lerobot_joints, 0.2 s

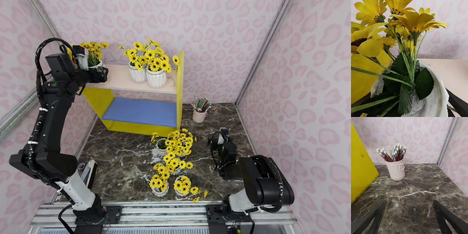R joints -2 90 14 63 0 0, 374 -314 112, 97 -2 -25, -2 -100 -1, 94. L joints 4 107 125 -33 9 3, 549 323 447, 96 -9 -27, -9 -100 0, 93. Camera -44 -56 799, 64 -1 -77, -1 -100 0
{"right_j1.pos": -1.7, "right_j2.pos": 90.2, "right_j3.pos": 13.8, "right_j4.pos": 62.8, "right_j5.pos": -0.2, "right_j6.pos": 0.5, "right_grip.pos": 100, "left_j1.pos": 4.2, "left_j2.pos": 107.0, "left_j3.pos": 124.7, "left_j4.pos": -33.1, "left_j5.pos": 9.1, "left_j6.pos": 3.1, "left_grip.pos": 99}

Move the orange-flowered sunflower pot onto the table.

{"right_j1.pos": -1.7, "right_j2.pos": 90.2, "right_j3.pos": 13.8, "right_j4.pos": 62.8, "right_j5.pos": -0.2, "right_j6.pos": 0.5, "right_grip.pos": 100, "left_j1.pos": 4.2, "left_j2.pos": 107.1, "left_j3.pos": 124.3, "left_j4.pos": -32.8, "left_j5.pos": 9.1, "left_j6.pos": 3.1, "left_grip.pos": 100}
